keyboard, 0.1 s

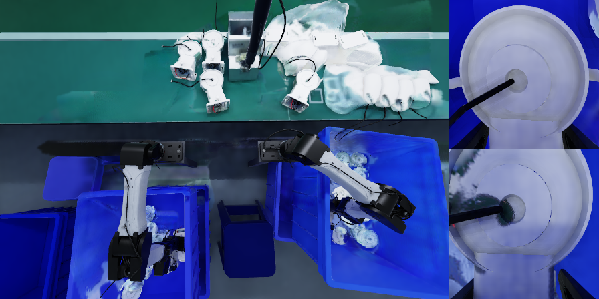R 574 920 -189, 4 97 -23, -99 7 10, 77. L -232 922 -375, 23 94 -24, -97 23 -4, 76. Camera 961, 1 98 17, 100 -1 0

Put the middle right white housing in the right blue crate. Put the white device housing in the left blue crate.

R> r1 x42
